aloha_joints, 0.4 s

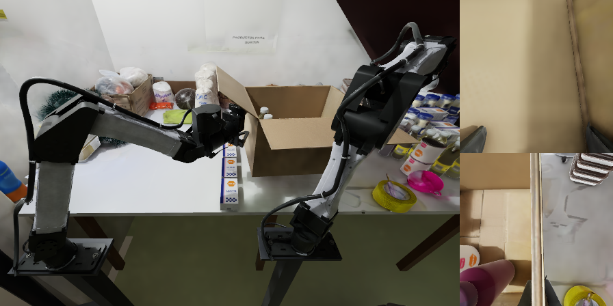R joints -50 98 107 -78 -27 -49, 284 -577 278, 58 1 -82, 2 -100 0, 9. L joints -62 118 79 37 -21 -91, 307 -196 252, 72 -69 -1, 1 0 100, 91. Camera -271 -99 557, 79 -6 -60, -6 -100 1
[-1.077, 2.054, 1.387, 0.644, -0.369, -1.584, 1.00, -0.875, 1.706, 1.875, -1.355, -0.478, -0.849, 0.10]

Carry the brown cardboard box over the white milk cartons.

[-1.067, 1.936, 1.279, 0.722, -0.237, -1.565, 1.00, -0.763, 1.569, 1.722, -1.285, -0.572, -0.804, 0.00]
